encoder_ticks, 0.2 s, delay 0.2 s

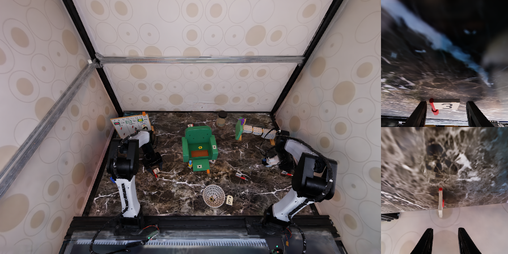R joints -17 99 63 -52 33 -93, 264 -478 65, -13 -51 -85, 97 -25 1, 31. L joints -4 117 75 -69 13 -31, 276 251 14, -36 -21 -91, 51 -86 -1, 52. Camera -123 63 884, 64 -1 -77, -1 -100 1
1852,3177,2770,1455,2421,995,31,2004,3383,2903,1262,2195,1691,52

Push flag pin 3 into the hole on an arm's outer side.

1852,3177,2770,1455,2421,995,32,2005,3380,2898,1264,2198,1687,9
